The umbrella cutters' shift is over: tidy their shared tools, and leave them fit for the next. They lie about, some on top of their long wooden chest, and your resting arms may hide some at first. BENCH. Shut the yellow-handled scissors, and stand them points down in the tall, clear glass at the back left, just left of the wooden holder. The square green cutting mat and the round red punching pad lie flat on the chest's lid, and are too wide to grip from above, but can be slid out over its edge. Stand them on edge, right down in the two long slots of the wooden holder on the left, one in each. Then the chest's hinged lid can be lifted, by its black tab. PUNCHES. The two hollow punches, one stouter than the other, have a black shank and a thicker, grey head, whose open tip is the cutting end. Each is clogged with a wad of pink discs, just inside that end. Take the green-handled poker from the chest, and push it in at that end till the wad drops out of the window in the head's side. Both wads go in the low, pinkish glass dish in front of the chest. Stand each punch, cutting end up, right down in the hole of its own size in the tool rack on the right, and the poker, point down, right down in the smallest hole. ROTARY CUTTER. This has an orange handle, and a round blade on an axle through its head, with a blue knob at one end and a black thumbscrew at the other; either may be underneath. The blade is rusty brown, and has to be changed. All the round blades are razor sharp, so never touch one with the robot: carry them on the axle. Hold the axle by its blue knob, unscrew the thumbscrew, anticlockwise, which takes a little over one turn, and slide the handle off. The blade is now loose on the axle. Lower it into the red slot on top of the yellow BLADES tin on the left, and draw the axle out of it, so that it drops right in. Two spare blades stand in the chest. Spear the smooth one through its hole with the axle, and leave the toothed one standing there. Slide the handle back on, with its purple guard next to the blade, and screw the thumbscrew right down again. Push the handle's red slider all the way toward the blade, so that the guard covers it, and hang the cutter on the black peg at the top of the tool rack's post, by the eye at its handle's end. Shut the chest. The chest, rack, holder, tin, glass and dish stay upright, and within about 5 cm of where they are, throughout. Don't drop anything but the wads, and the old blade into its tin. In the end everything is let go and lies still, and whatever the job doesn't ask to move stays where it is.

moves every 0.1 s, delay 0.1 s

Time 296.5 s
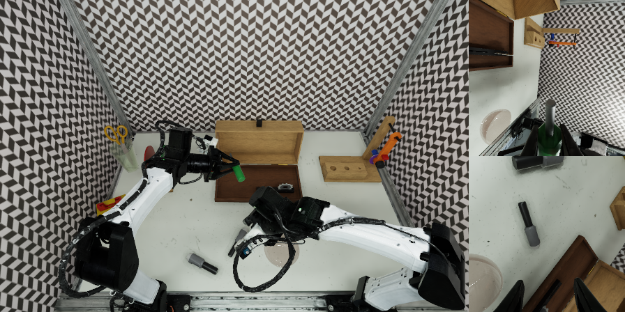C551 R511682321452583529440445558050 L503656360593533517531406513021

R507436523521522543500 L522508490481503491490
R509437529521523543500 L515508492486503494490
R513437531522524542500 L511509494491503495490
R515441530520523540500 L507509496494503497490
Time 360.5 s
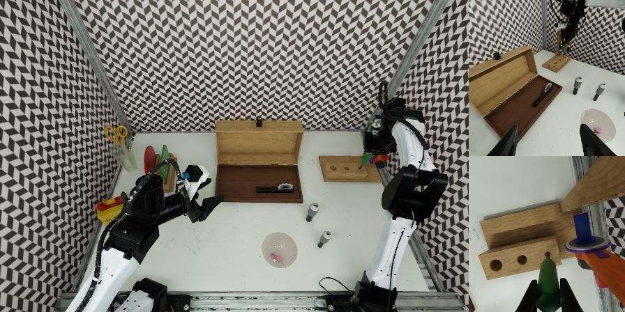C551 R626686396506596528598500478022 L487647334578527556558500419064

L499497500
hold
hold
hold
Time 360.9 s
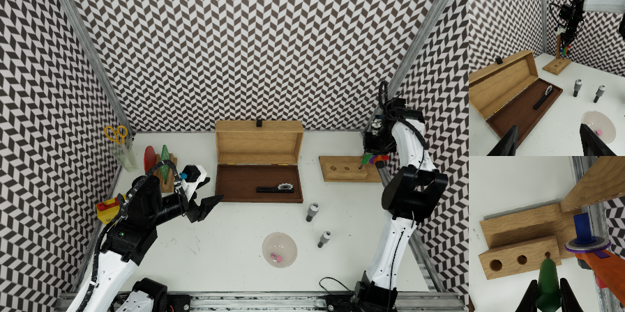C551 R626686396506596528598500478022 L487646333579525556558501418064

hold
R500500501
R500500502
R501502502501501500490
R501505501
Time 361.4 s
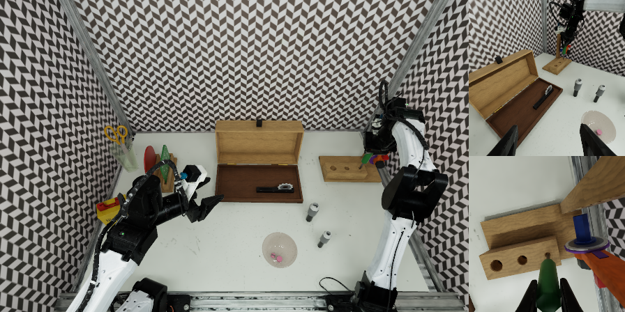C551 R626685396507595529598500478022 L487646334579526556558501418064

R500508500
R500510499
R499512498
R499514497
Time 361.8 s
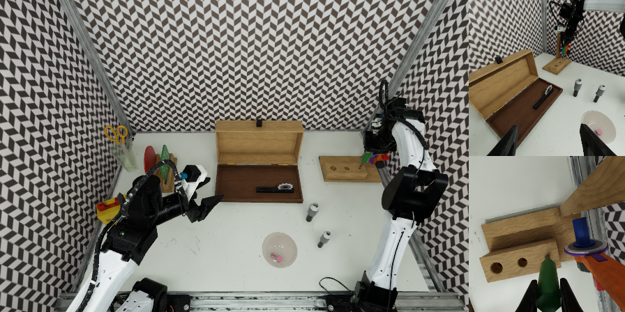C551 R627685397507595530598500478022 L487646334579526556558501418064

R498514496
R499513496498500501490
R499513497497500501490
R499513497497500501490
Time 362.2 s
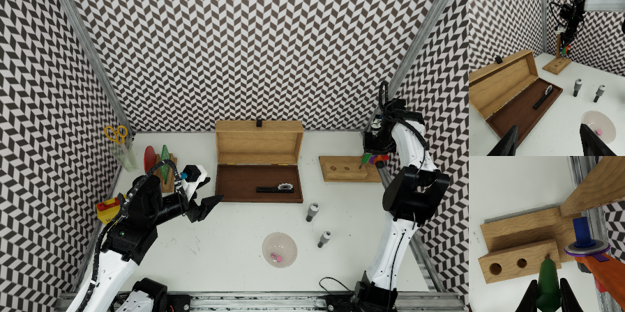C551 R627686397507595531598500478022 L487646334579526556558501418064

R499513497497500501490
R499513497497501501490
R499513497497501501490
R499512497497500501490
R500512497496500501490
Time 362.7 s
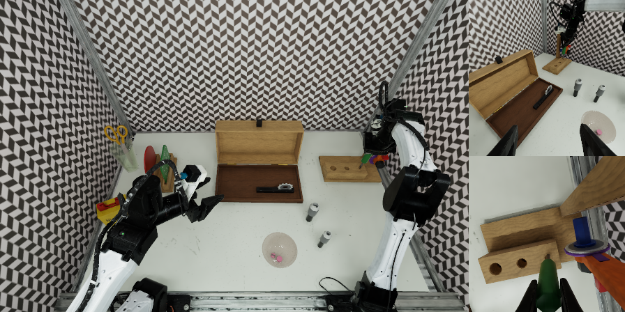C551 R627686397507595532598500478022 L487646334579526556558501418064

R500512497496500501490
R499512497496500501490
R499512497496500501490
R499511497497500501490
R499511497497501501490
R499511497497501501490
R499511497497500501490
R500511497497500501490
R500511497497500501490
R499511498497500501490
R499510497496500501490
R498509496496500501490
R499507496496500501490
R499505496497500501490
R500505496497500501490
R499505496497500501490
R499505496497500501490
R498504496497500501490
R498504496
R499504496
R499504496
R499504496
R498504496
R499504496
R499504496
R499504496
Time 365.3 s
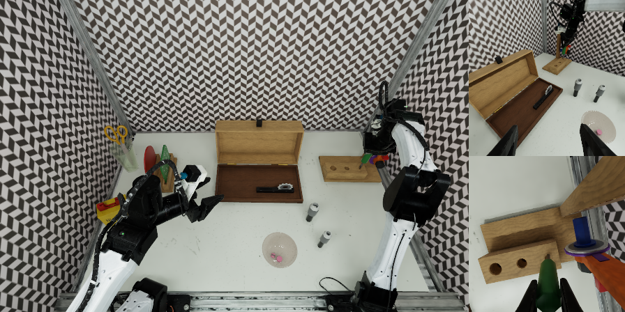C551 R627686397507595532598500478022 L487646334579526556558501418064

R498504496
R498504496
R499504496
R499504496
R499504497
R499504497
R499504497
R499504496
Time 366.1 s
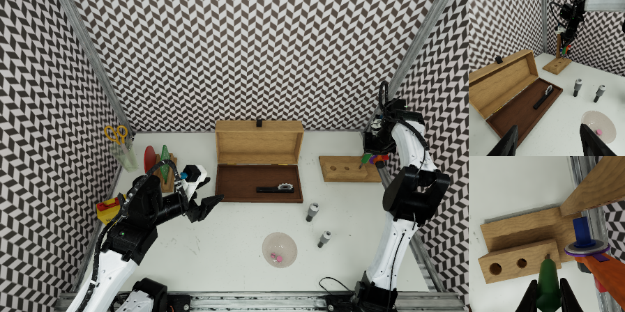C551 R627686397507595531598500478022 L487646334579526556558501419064

R499504497
R498503496
R498503495
R498502496
R498501496
R498500496
R498500496
R498500496
R498500496
R498500496
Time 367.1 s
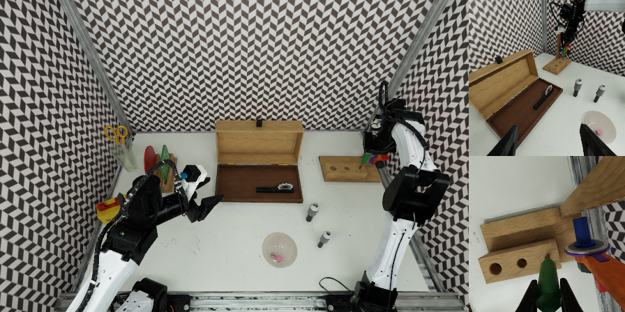C551 R627686397507595531598500478022 L487646334579526556558501419064

R499500496
R499500496
R501498500
R500497500
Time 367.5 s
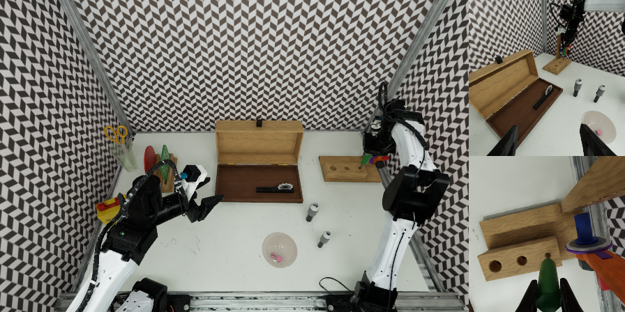C551 R626686396507595529598500478022 L487646334579526556558501419064

R500497500
R500497500
R501497500
R501497500
R500498500
R500498500
R500498500
R501498500
R500498500
R500498501
R500499501501500499490
R500501501
R500502501
R500504501
R499505501
R499504500
R499502500
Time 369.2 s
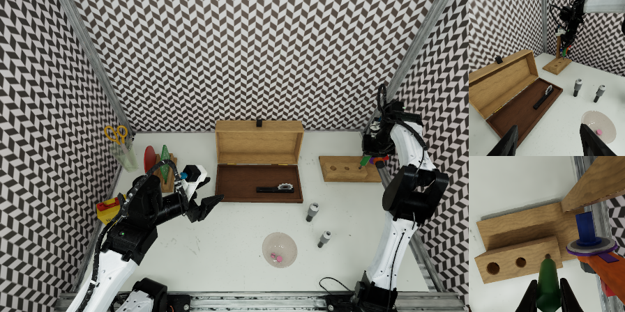C551 R626689396507596528597500478022 L487646334579526556558501419064

R499499499
R499495499
R499493499
R499491499
